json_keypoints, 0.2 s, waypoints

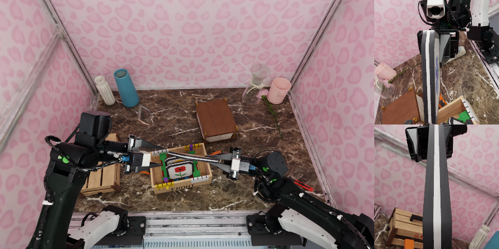R 140 -41 327, 7 97 23, 88 -17 45, 12. L 121 109 397, 5 -93 -36, -85 15 -51, 43. Camera -136 20 940, 55 1 -83, -1 -100 -2
{"right": {"points": [131.4, -157.1, 298.8, 126.1, -37.9, 319.6, 154.1, -43.5, 333.9]}, "left": {"points": [115.1, 221.1, 440.1, 94.0, 114.0, 381.1, 147.2, 104.3, 413.1]}}

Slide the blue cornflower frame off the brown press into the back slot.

{"right": {"points": [125.9, -158.4, 297.7, 124.8, -40.7, 323.0, 141.9, -44.3, 332.7]}, "left": {"points": [107.5, 218.2, 447.9, 86.4, 112.1, 386.9, 140.1, 101.8, 419.5]}}
